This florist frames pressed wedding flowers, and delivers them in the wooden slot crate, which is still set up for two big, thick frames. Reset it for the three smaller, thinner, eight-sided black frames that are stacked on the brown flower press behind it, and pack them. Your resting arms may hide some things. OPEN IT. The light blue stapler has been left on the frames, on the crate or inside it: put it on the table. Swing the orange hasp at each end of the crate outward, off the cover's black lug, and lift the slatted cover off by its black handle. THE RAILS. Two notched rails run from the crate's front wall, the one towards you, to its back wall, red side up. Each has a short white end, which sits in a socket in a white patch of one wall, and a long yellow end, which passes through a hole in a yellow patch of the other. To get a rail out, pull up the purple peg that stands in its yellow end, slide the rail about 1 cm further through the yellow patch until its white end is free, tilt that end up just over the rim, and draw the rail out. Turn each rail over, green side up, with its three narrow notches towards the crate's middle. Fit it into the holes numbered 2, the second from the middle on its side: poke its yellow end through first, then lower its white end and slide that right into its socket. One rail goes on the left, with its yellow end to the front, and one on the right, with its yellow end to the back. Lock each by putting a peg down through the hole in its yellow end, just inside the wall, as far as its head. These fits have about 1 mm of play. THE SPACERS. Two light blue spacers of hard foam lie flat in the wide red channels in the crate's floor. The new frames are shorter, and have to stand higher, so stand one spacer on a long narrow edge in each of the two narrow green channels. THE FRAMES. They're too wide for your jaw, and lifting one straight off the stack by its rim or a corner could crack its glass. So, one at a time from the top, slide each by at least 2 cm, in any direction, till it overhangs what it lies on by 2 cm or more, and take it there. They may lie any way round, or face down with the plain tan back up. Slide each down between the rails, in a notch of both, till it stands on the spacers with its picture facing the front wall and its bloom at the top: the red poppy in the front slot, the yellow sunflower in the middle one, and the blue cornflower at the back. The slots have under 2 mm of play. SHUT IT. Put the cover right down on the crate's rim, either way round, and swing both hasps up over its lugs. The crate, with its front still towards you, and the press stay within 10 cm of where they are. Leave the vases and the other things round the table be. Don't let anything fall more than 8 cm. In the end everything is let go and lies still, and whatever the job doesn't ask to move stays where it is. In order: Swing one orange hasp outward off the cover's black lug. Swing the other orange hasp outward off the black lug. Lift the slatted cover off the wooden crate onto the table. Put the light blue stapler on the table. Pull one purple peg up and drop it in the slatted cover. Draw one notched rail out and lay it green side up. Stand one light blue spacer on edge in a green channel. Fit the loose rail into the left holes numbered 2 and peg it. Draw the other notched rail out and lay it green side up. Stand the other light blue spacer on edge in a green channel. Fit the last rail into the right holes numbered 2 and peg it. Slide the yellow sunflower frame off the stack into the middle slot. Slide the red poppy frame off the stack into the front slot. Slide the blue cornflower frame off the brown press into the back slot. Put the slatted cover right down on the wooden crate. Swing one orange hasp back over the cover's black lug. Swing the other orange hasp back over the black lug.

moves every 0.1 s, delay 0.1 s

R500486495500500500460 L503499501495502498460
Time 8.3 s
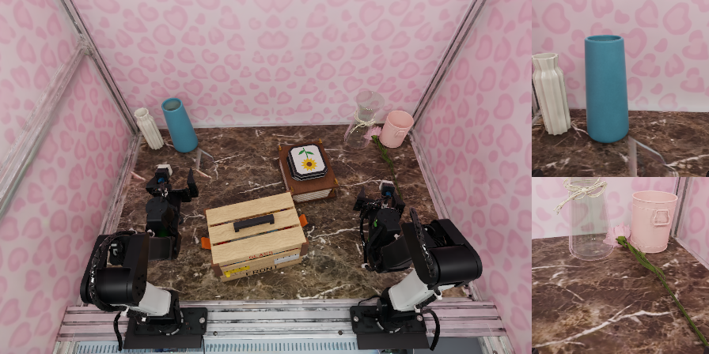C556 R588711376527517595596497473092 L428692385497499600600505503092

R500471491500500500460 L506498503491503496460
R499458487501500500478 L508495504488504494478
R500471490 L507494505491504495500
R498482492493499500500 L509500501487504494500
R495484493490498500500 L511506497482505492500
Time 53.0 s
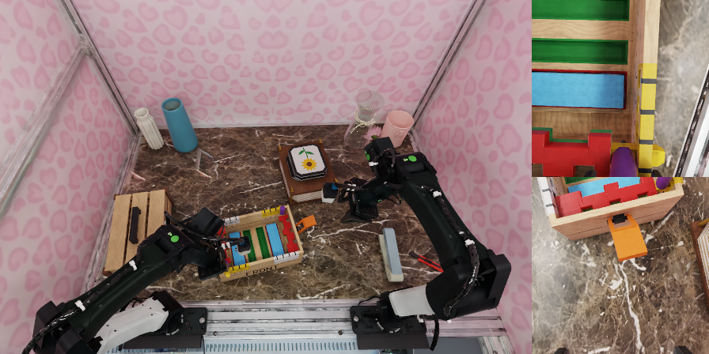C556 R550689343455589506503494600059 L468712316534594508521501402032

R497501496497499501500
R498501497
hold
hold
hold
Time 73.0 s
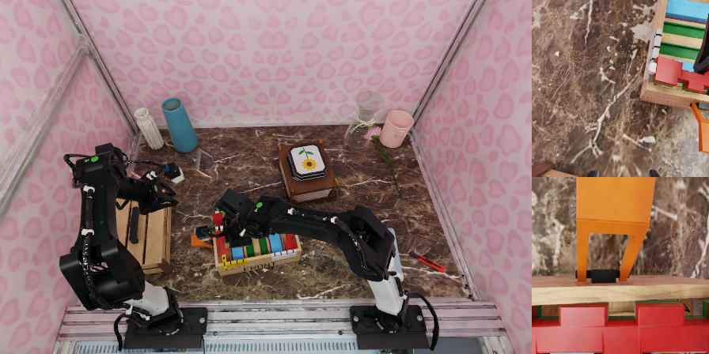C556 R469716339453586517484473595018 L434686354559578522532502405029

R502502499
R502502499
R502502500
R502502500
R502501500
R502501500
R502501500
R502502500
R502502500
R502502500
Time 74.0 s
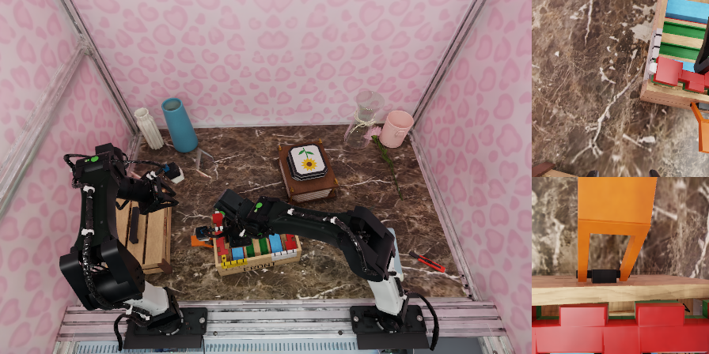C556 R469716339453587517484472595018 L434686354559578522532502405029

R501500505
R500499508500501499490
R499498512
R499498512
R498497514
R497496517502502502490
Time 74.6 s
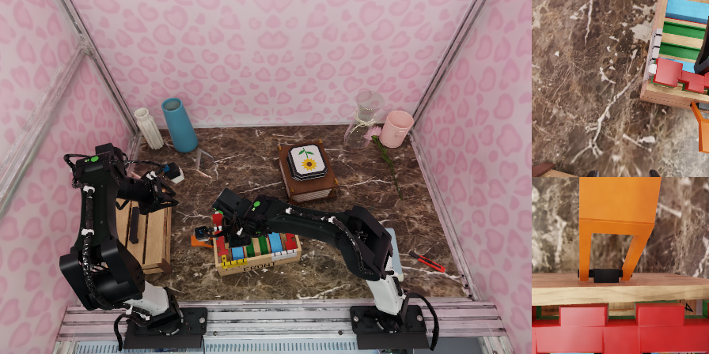C556 R469716339455588516482474595018 L434686354559578522532502405029

R497495519502502502490
R495494520502502503490
R495494520502501503490
R495493519503501504490
R495493519503501505490
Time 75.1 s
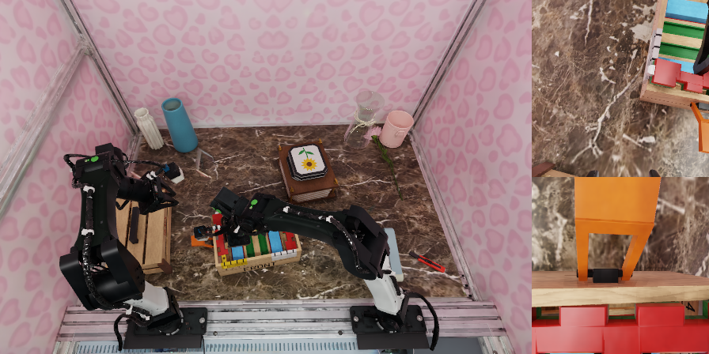C556 R469716339458590515482476595018 L434686354559578522532502405029

R495493519503501505490
R495493519503501505490
R495493519503501505490
R495493518504501505490
R495493515504501504490
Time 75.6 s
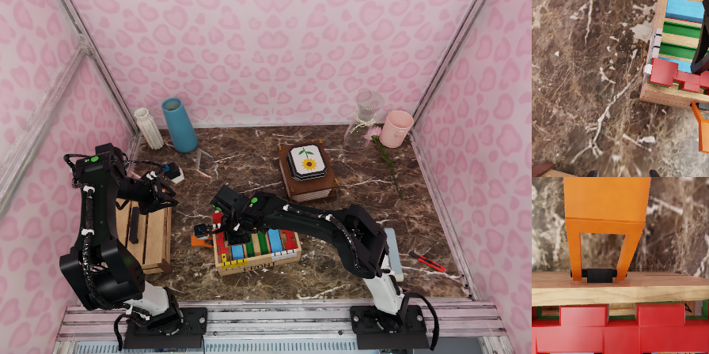C556 R469716342456589515482475595018 L434686354559578522532502405029

R496494507503501503490
R496495498
R498497496
R501499496
R501499496
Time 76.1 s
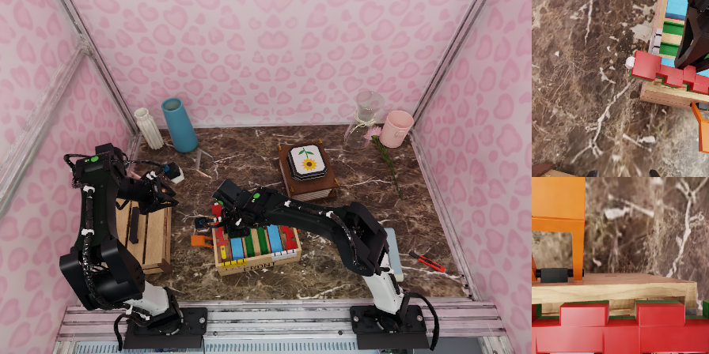C556 R468715346454587518484471594018 L434686354559578522532502405029

R501499496
R501499496
R501499496
R501499496
R502499497
R502499498
R502499498
R502499498
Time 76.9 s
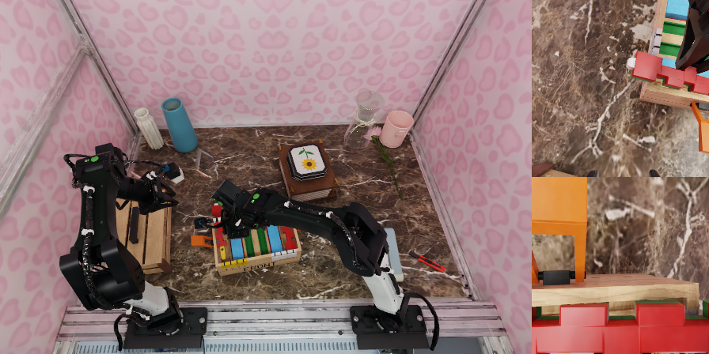C556 R468715345454587518485472595018 L434686354559578522532502405029

R502499498
R502499498
R501499499
R501498500
R501498500
R501497500
R500498500
hold
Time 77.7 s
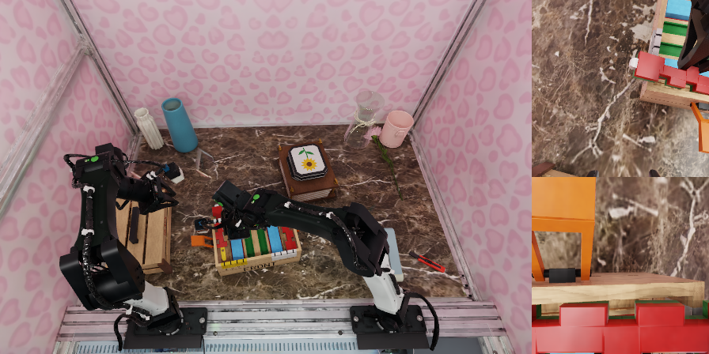C556 R468715345454587518484472595018 L434686354559578522532502405029

hold
hold
R501485502 L499497509500493498534
R502471504 L498494518501487497534
R502464505 L498493521501485496517
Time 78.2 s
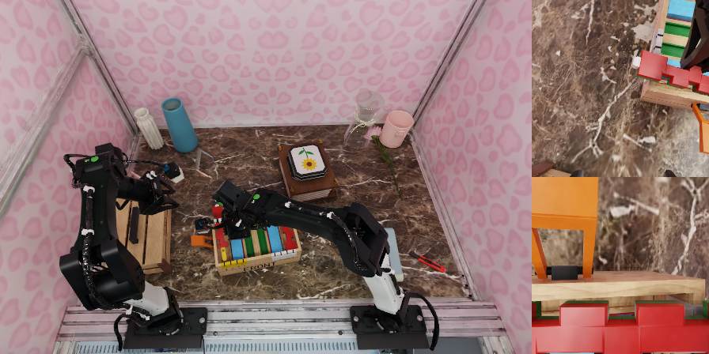C556 R469714344455588518484473595018 L434686355558578523535502406055

R499457509500502506490 L500490527502481494500
R500458509499503508490 L501487531503479491500
R497463512498504513490 L504485535504477488500
R494466517497506518490 L505483536505476486500
R491470519497507523490 L508481536505476484500
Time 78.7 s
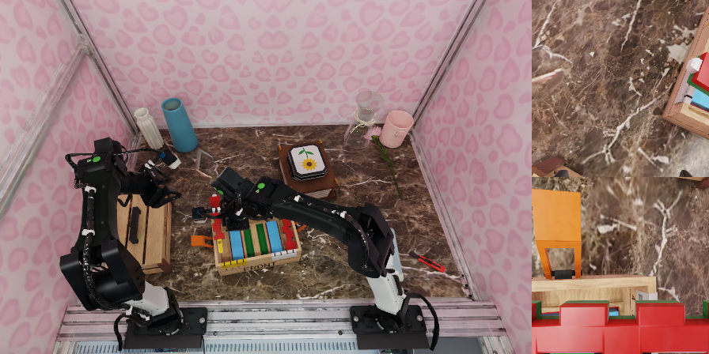C556 R468699347448583519490472595018 L433685365556574538559497419063

R488473520497507526490 L509479536506477482500
R487474519498506528490 L511477536507478480500
R486471519499506531490 L512476535507479479500
R489467518500505532490 L515474533507481477500
R491461518501504534490 L516472532508483476500
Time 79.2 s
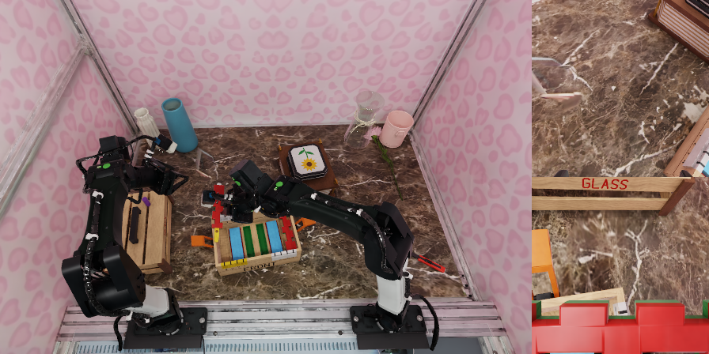C556 R468695351430568521506477597018 L437682375556562554577484439063

R494455516502502535490 L519470528508485475500
R498452514502501535490 L520469526508487474500
R503449509503500535490 L523467521507490473500
R508447506504499535490 L525466518508492472500
R514447501505497535490 L527465513507494472500
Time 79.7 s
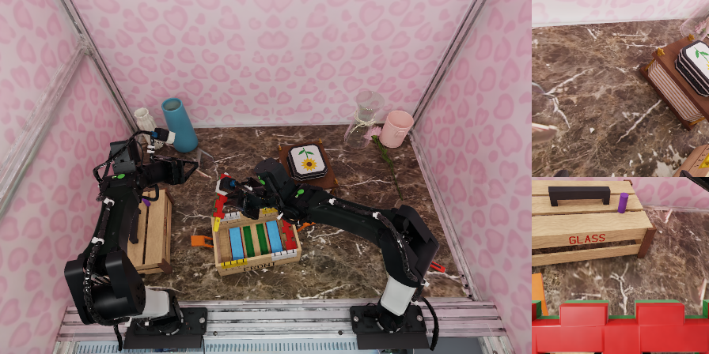C556 R470686353412542523518483597018 L446679382562544565579460453063

R518446497507496534490 L529464510507496471500
R523448492508494533490 L529462506507499472500
R527448487509493532490 L529463502506501473500
R521455489509494526490 L522465500507501479500
R523459485510493523490 L521466497507502481500
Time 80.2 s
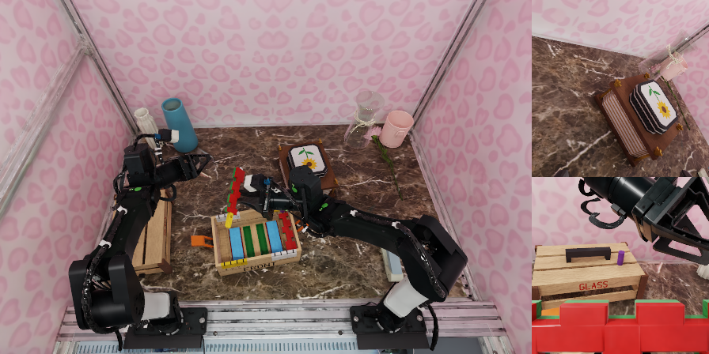C556 R479674349403511520519487597018 L457675382570525567563435458063

R526462481510493522490 L521467494506503482500
R530469479510493520490 L521469492506504482500
R532471476510493519490 L522470489505506483500
R533472474511493518490 L522470487505506483500
R534475471511493518490 L522470485505507483500
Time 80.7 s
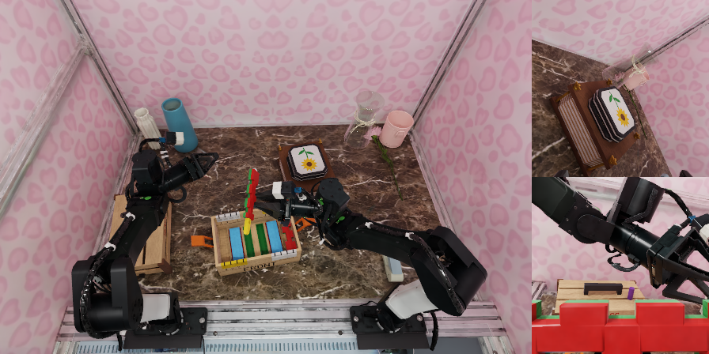C556 R488667342401492513514484598018 L464671380576513564548423459063

R524478480510495514490 L525469479504509481500
R513482490508497510490 L528468475502511479500
R505486498506499506490 L530467468501513478500
R503492502503501504490 L529466465501515478500
R503495504502501503490 L526466461500516478500
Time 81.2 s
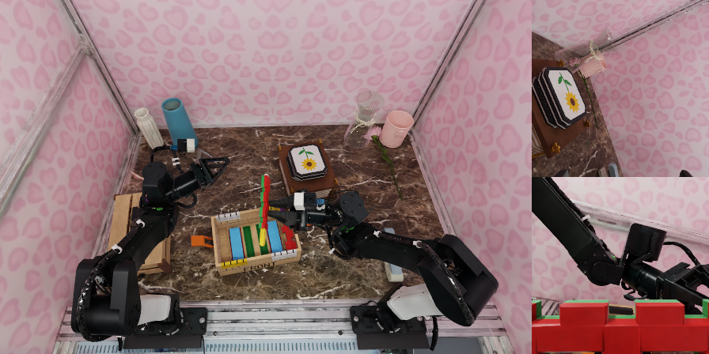C556 R495662334402479505510479597018 L475667371584499554524411461063

R503496505502502502490 L525466458499517479500
R502498505 L522467457499517481500
R500501504 L518468459500515483500
R499502503 L514470464501513486500
R499502503 L508476475503508490500
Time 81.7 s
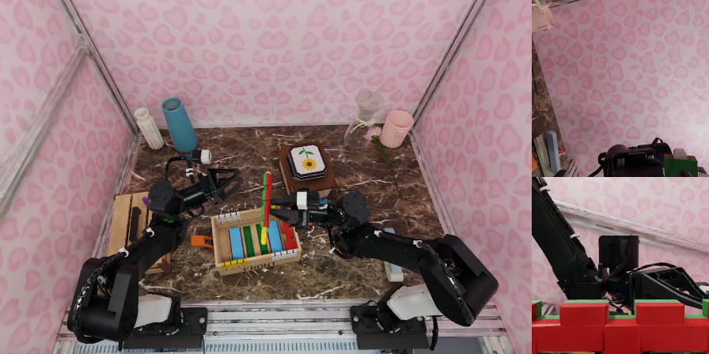C556 R495660335403477505511476597018 L486661356592483536494405471063

R499503503 L505478479504507492500
R499503503 L504481480504506493500
R499502502 L504483479503506493500
R499502502 L504485481503506494500
R499501502 L503485483504505495500
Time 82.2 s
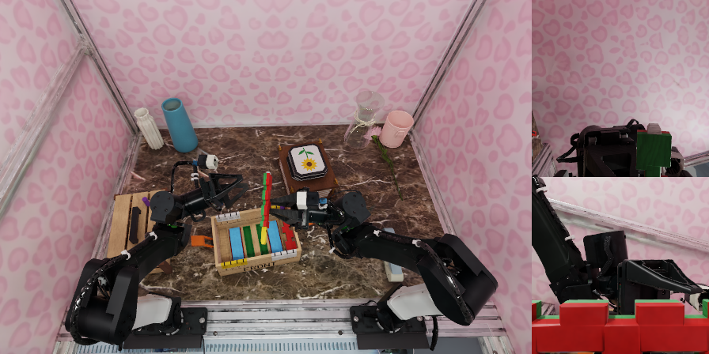C556 R495660335403477506511477597018 L488659350593478529486404475063

L503485484504505495500
L503487484504504495500
L503487485504504495500
L502488487504503496500
L500488490505502496500
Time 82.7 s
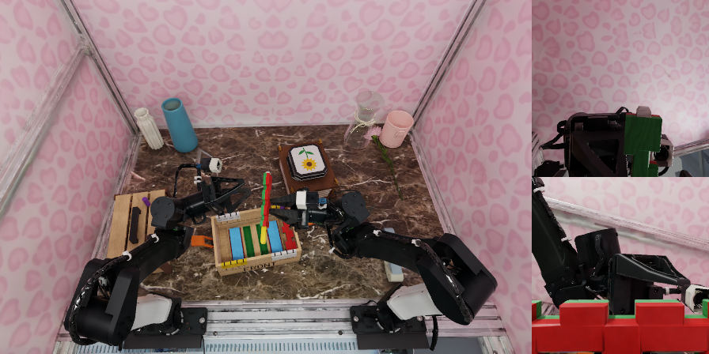C556 R495661335403477506512477597018 L489657346594476524481404479063

L499489492505501497500
L499489493506500497500
L499490494506500498500
L499490495506500498500
L500492495505500498500
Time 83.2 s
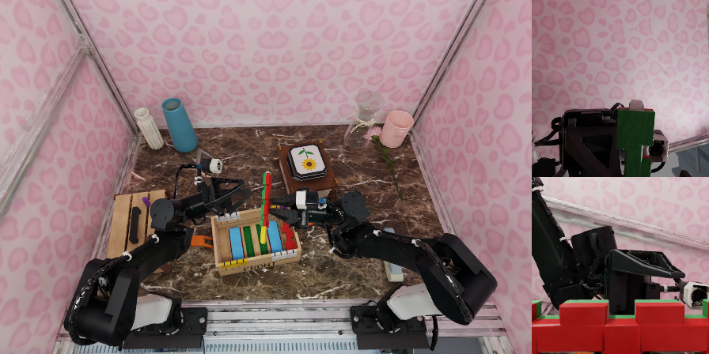C556 R495661335403478507512477597018 L489656345594474523479405477063

L500494497503500498500
L500496499
L499498501
hold
hold
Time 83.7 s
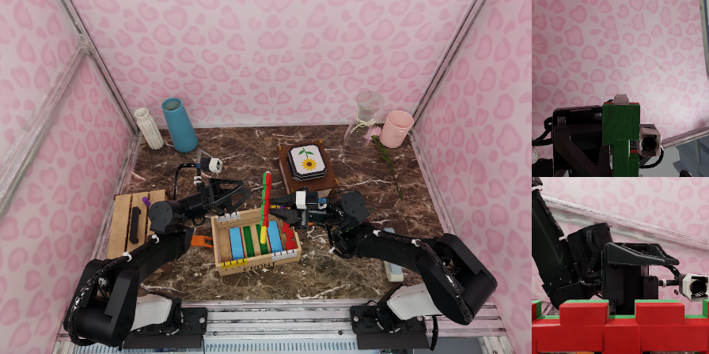C556 R495661335403478507512477597018 L489654343594472521478406474063

L500501502
L500501502
L500501502
hold
hold
hold
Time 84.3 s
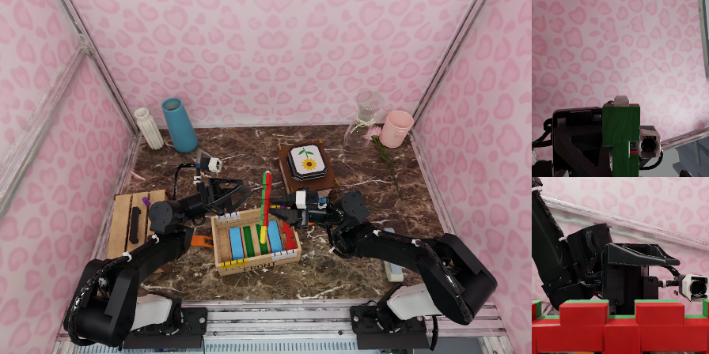C556 R495661336403477506512477597018 L489654344593471522477406474063

L510498502
L518496502
L519495503
L517491507
L514489509502497500500
